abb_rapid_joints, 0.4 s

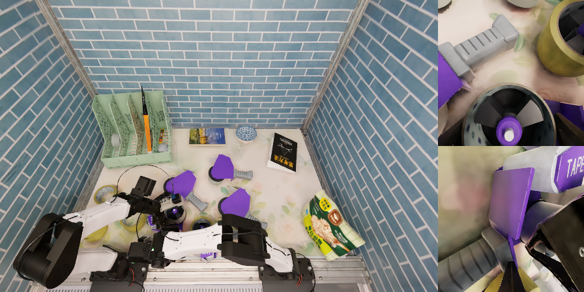R joints 88 125 93 -55 37 -6, 117 113 53, 59 2 -81, 81 3 59, 0. L joints -21 76 29 -20 33 49, 203 128 43, 11 -63 -77, -98 -21 3, 90. Camera -124 -48 880, 64 -1 -77, -1 -100 1
T_ROB_R: MoveAbsJ [87.8,125.1,93.0,-55.1,36.7,-5.7], vmax, fine, tool0;
T_ROB_R: g_MoveTo 0.0;
T_ROB_L: MoveAbsJ [-20.8,76.2,29.2,-19.7,33.5,49.2], vmax, fine, tool0;
T_ROB_L: g_MoveTo 89.9;

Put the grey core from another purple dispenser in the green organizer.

T_ROB_R: MoveAbsJ [87.8,127.2,91.1,-54.0,33.5,-5.6], vmax, fine, tool0;
T_ROB_L: MoveAbsJ [-22.7,77.7,29.3,-16.4,31.0,46.0], vmax, fine, tool0;
T_ROB_L: g_MoveTo 91.0;
